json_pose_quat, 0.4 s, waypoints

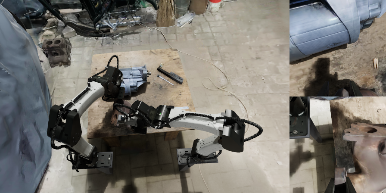R 125 60 147, 12 59 -80, 99 -8 9, 15. L 328 128 115, 30 -20 -93, -25 -96 13, 30. Camera -173 -9 931, 51 -1 -86, -4 -100 -2
{"right": {"position": [0.125, 0.060, 0.147], "rotation": [0.180, -0.687, -0.654, -0.259], "gripper": 0.015}, "left": {"position": [0.328, 0.128, 0.115], "rotation": [0.083, 0.977, -0.113, 0.161], "gripper": 0.030}}

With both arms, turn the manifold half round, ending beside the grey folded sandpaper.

{"right": {"position": [0.155, 0.066, 0.184], "rotation": [0.246, -0.538, -0.752, -0.290], "gripper": 0.000}, "left": {"position": [0.330, 0.189, 0.128], "rotation": [0.050, 0.972, 0.090, 0.213], "gripper": 0.000}}
